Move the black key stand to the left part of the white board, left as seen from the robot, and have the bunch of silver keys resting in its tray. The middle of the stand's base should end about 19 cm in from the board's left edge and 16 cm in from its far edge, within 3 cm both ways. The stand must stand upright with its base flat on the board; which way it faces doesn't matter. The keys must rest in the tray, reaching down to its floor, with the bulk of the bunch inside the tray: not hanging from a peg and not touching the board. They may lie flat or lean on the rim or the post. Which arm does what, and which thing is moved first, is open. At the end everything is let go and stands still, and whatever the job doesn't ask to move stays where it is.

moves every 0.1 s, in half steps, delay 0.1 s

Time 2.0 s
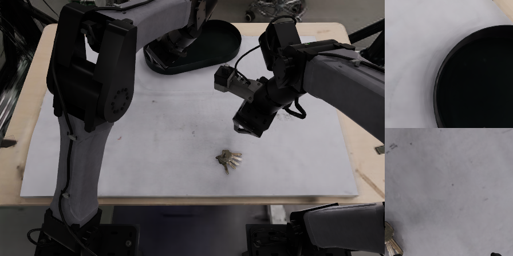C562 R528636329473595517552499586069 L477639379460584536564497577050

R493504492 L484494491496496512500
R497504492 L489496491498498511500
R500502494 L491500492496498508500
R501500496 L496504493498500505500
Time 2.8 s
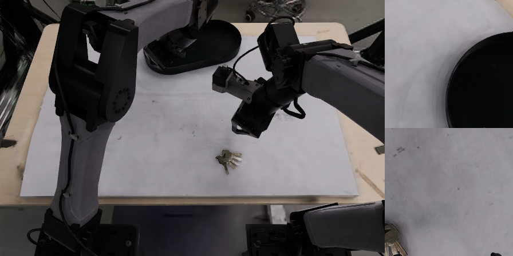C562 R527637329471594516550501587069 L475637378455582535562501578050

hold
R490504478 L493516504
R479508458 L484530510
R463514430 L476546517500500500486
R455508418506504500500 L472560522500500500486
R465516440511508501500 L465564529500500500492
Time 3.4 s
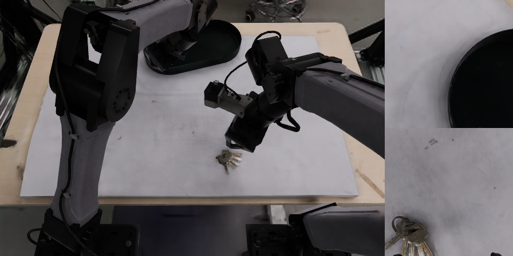C562 R521640316471595509545505589069 L473642378454582533562503578037

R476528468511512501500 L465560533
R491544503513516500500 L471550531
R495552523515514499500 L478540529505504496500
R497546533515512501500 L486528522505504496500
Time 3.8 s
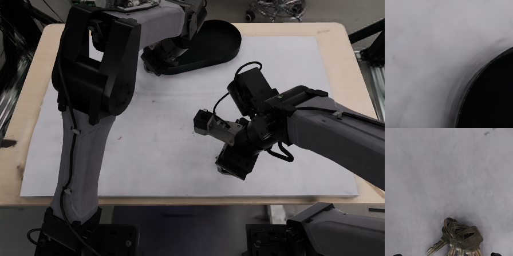C562 R518648307472596508545506589069 L469649381453582532561504579036

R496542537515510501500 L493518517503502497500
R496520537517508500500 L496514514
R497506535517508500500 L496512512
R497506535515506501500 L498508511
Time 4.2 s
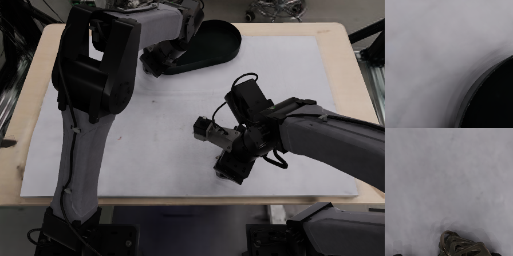C562 R518652308472596508547506588069 L468651381453582532562504579036

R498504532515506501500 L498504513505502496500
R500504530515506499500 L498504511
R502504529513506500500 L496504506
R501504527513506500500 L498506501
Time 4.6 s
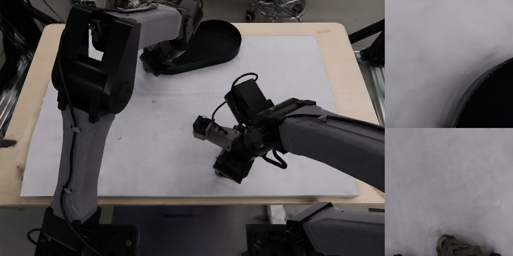C562 R517652309471595510547505588069 L468651383454582534562502578036

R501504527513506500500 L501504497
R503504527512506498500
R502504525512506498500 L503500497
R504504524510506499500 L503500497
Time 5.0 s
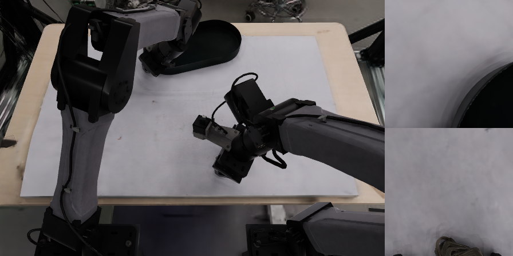C562 R517652309471595510547505588069 L467651383454582534562502578036

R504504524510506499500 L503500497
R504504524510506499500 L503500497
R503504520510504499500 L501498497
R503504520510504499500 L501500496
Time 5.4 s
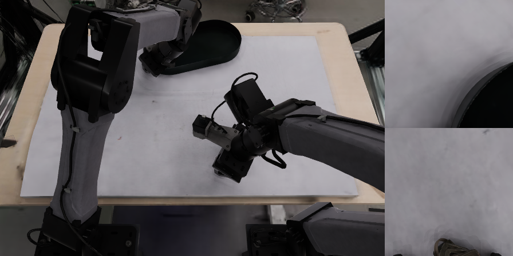C562 R517652309470595511547505588069 L467651383454582534562502578036

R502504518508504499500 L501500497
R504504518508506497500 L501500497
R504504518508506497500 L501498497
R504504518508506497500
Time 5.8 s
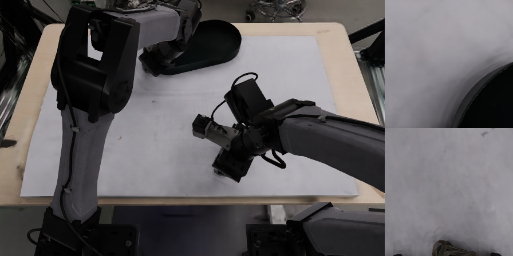C562 R517652310470595511547504588069 L467652383454582535562502578036

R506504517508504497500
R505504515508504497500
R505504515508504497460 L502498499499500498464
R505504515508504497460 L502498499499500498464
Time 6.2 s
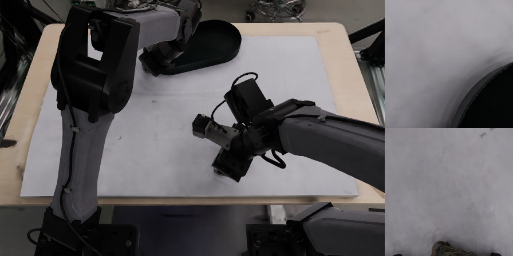C562 R517652311471595514548502588050 L468652384455582535562501578014

R504504507502504499460 L499498496498500501486
R504502507502504499463 L501498497498500501492
R504502505502502499463 L501498497498500501492
R503502503502502499463 L501498497500500500492
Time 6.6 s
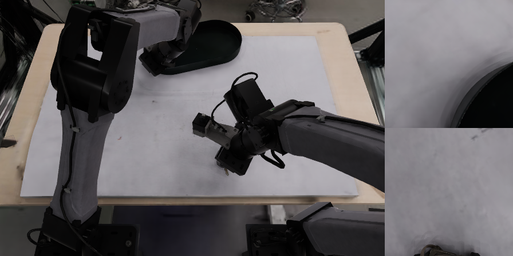C562 R517653311471595514548502588038 L468652384455582535562501578008

R501486504 L501478497
R501472504 L499458498503500497492
R501450504 L499444498
R499430504 L499430498504500494492
R498424507 L502432499507500496492
R496428508 L501434504507500496492
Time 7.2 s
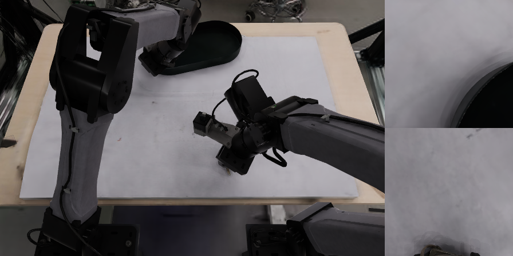C562 R517648311472595514548501588038 L468651382456584532562503578008

R499448504 L502440512511500496492
R500464500 L502442518514500497492
R499468503 L502442518514500497492
R496468508 L502442518514500497492
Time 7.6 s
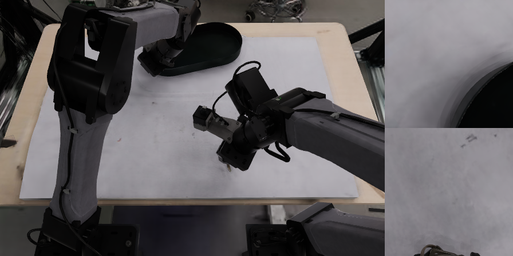C562 R518646311473595513548502588038 L467650381456584531563504578008

R497466510505502502490 L503444520516498497492
R496466512505502502490 L505452526518496496492
R495470510506500504490 L507458533521496495492
R498482505 L508464535521496495492
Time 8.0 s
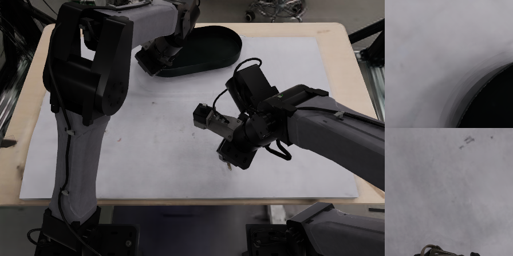C562 R517642312472595515549501587038 L467647378455585529564508576008

R500494500 L507470533521496495492
L506476530518496496492
L504488524514496497492
L502496518512496498492
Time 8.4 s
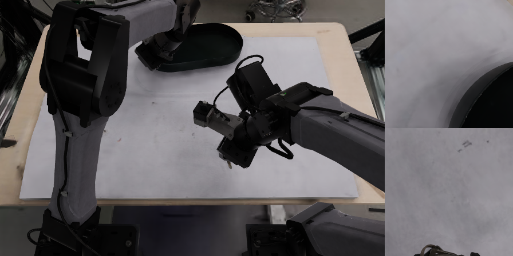C562 R517642312472595515549501587038 L468643381457584533564503577008

L501500515510496499492
L501502510506496498492
L499504504
L498506501
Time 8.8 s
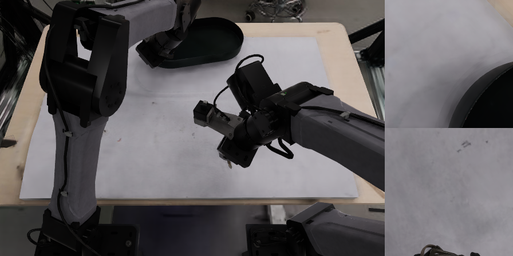C562 R517642312472595515549501587038 L468643383457583536563499578008

L497506499
L499504498
L499506498
L499504498
